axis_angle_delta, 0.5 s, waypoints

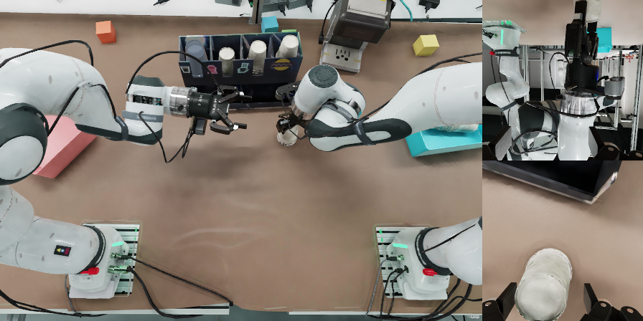R 415 -125 84, 6 2 -100, 35 -94 0, 78. L 372 42 278, -15 -99 0, 99 -15 0, 88. Camera -34 79 1033, 32 -2 -95, 0 -100 2

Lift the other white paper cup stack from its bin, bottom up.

right position: -0.1 -0.4 8.2; rotation: 0.09 -0.28 -0.96 0.4; gripper: 7.9
left position: 0.2 -0.1 1.4; rotation: 0.44 -0.74 -0.51 15.6
